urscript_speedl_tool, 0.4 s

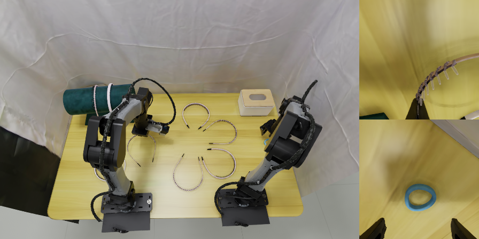R 402 883 412, -3 100 -4, 53 -2 -85, 78. L -159 877 444, 0 100 -1, -20 -1 -98, 3. Camera 925, 0 86 51, 100 0 0

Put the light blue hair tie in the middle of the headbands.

speedl(in_tool([0.000, 0.000, -0.002, 0.01, 0.00, 0.00]), a=5) # right
rq_move(42) # right
speedl(in_tool([0.000, -0.001, -0.001, 0.00, 0.00, 0.00]), a=5) # left
rq_move(255) # left
